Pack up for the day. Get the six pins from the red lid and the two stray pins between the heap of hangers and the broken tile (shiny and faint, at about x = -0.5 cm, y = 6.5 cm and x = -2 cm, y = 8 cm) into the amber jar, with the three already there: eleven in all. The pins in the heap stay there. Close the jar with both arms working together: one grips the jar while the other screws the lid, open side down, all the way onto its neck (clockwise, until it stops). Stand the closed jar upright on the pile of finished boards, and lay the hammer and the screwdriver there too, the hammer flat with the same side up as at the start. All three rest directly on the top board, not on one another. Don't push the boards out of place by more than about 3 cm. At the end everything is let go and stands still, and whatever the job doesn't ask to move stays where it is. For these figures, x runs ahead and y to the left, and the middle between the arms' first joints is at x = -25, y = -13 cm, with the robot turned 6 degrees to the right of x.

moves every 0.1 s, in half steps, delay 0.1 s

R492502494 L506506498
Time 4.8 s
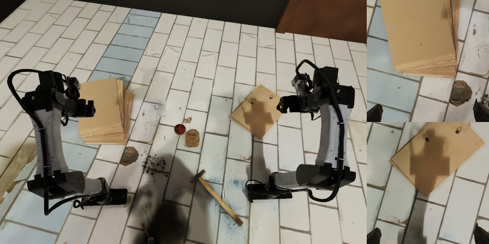C559 R612674368496590544600502504092 L401676366497589545600501506092

R487504487 L514510495498502500500
R464510464500496502500 L535526486494506500500
R445508443502496502500 L553536481492508500500
R418510416504494502500 L574556470488512501500
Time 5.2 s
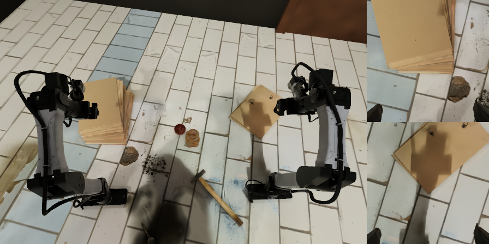C559 R607678364494591541600503509092 L406682364501592539600499500092

R403516401504496504500 L586570464486512503500
R397526391500498504460 L592584459482512505500
R400534389498504506460 L590592459480510505500
R403538391496510506482 L586600462480510505460
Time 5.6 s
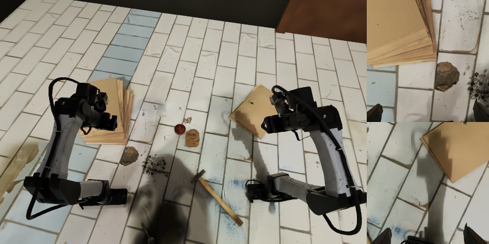C559 R588681348486591540597504523062 L422695358504596528599500487092

R409540395498516506500 L584602464480508507460
R411538401500522506500 L582608464480510507460
R411538407502526508500 L580616466478510509465
R408534413503530510500 L568622469477510511476
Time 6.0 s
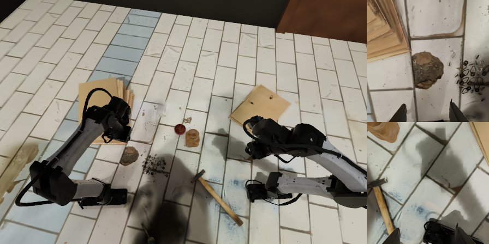C559 R569688326481592533593506537053 L438713351504599515596500474033

R402540415501528510500 L559624473477510511493
R394540412501524510500 L541618480482506509500
R391540408501518512500 L529610483486506507500
R389536406499514514500 L515586489490502503500
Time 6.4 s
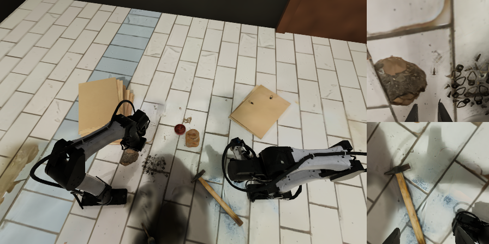C559 R548698305482593531593505537053 L448737347499600502594502465018

R385530404499508516500 L508568490492500502500
R379524402497504516500 L504542494
R377522398497500516500 L504526496
R375524395497498514500 L504512498
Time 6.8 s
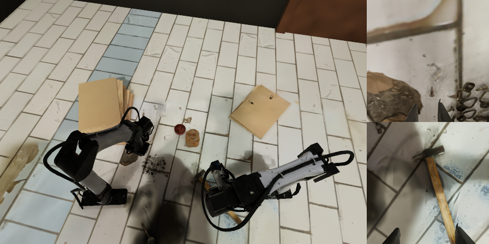C559 R532706290480593530592507539053 L448746346497600499593502464018

R375526395495496514500 L504506498
R373528395495494514500 L504504498
R373530393495492514500 L504504498
R373534389493492512500 L504502500
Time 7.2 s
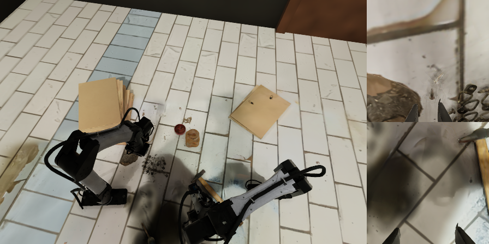C559 R510715269475593526589511544053 L448747346497600499593502464018

R376538388493490512500 L504502500
R379546392491490512500 L504502500
R385554394491490514500 L504502500
R400562411491490512500
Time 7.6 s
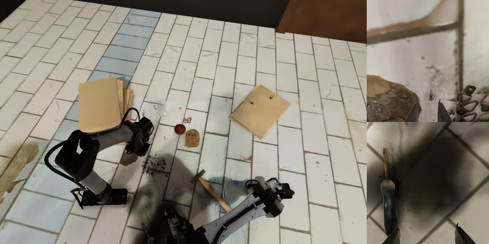C559 R492724254471593522586515548053 L448747346498600499594502465018

R416568424494490508500
R443562449496492504500
R462554466500492500500
R477532481
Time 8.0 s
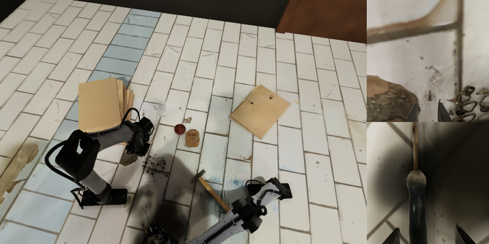C559 R480737243469593519584518551053 L449747346498600499594502465018

R483516485
R489502489
R491496490
R491496490
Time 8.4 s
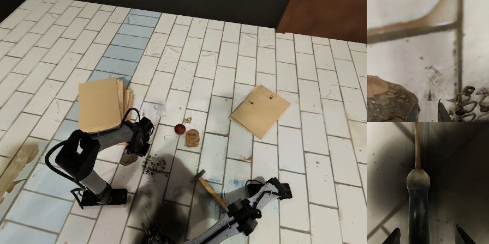C559 R479741242469593519584517552053 L449747346498600499594502465018

R491496490
R491496490
R491496490
R492498492
R494500496
hold
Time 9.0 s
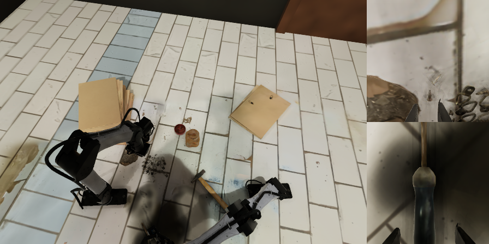C559 R478740241468593518583519553053 L449747346498600499594502465018

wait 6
R500504500
R498508498
R494520494
R492530492
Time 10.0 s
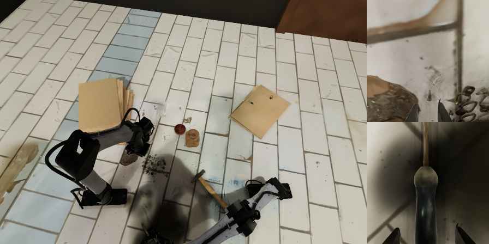C559 R477742241468593518583519553053 L449747346498600499594502465018

R492534492
R494532492
R494520494
R496512496
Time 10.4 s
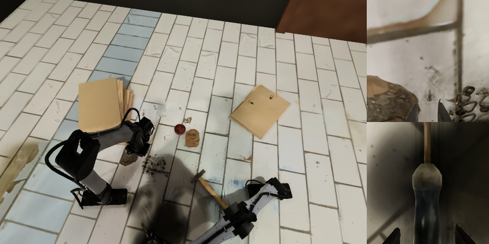C559 R476747240468593518583518554053 L449747346498600499594502465018

R496506498
hold
hold
hold
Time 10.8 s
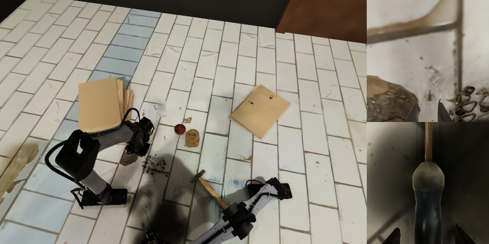C559 R476748239468593518583518554053 L449747346498600499594502465018

hold
hold
R500498498500502502460 L500502500
R500498498500502502460 L502504500
R500500500500502502470 L502510500
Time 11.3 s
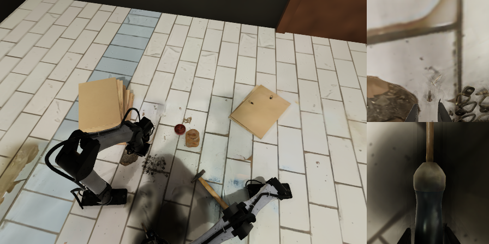C559 R476748239468593518582518554030 L449747346498600499594501465018

R502500502500502500473 L502514498502500500500
R504500504500502500473 L500518496
R504500504500502498473 L494520492
R506496506 L491518488
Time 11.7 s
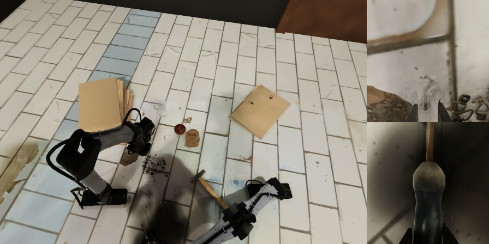C559 R475748238467593517582520553028 L451748348500600501593501464018

R504488504 L491516488
R509472514500502500490 L493512490
R515456521500504500490 L493510490
R539438550500510500490 L493508490
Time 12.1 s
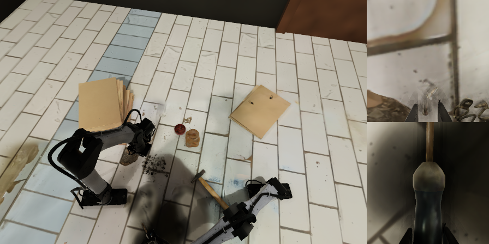C559 R476748239468593518583518553028 L450750347500600501593501464018

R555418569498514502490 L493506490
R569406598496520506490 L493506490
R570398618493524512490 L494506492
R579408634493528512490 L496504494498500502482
